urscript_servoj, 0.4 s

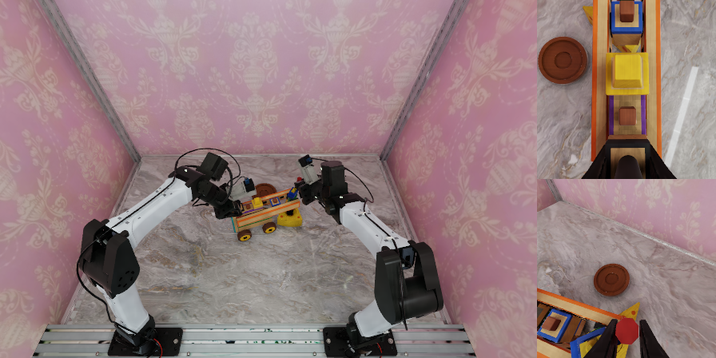R joints 13 89 62 -6 -18 -12, 436 -156 189, 71 47 -53, 56 -83 1, 21. L joints -28 105 92 -55 20 39, 351 54 158, 16 -47 -87, -95 -32 0, 31. Camera -114 -57 872, 64 1 -77, 0 -100 -1
servoj([0.2209, 1.5596, 1.0821, -0.1040, -0.3142, -0.2047]) # right
rq_move(197) # right
servoj([-0.4912, 1.8257, 1.6088, -0.9573, 0.3443, 0.6806]) # left
rq_move(169) # left

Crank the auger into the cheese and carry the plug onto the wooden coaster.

servoj([0.2205, 1.5523, 1.1002, -0.0989, -0.3292, -0.2011]) # right
servoj([-0.4890, 1.8304, 1.6047, -0.9623, 0.3418, 0.6856]) # left
rq_move(187) # left
